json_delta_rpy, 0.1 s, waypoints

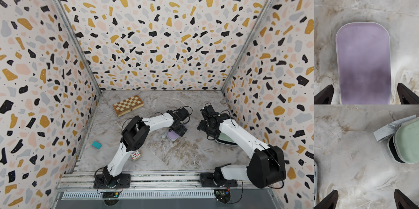R 256 -276 120, 26 -18 -95, -56 -83 0, 82. L 314 -94 49, 25 -23 -94, -66 -75 1, 93. Camera -145 62 870, 64 -2 -77, -1 -100 1

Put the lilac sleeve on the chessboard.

{"right": {"rotation": {"roll": -0.2, "pitch": -0.3, "yaw": 0.3}, "grip": 0.86}, "left": {"position": {"x": 2.0, "y": 0.0, "z": -10.7}, "rotation": {"roll": 0.3, "pitch": 0.0, "yaw": 0.3}, "grip": 1.00}}
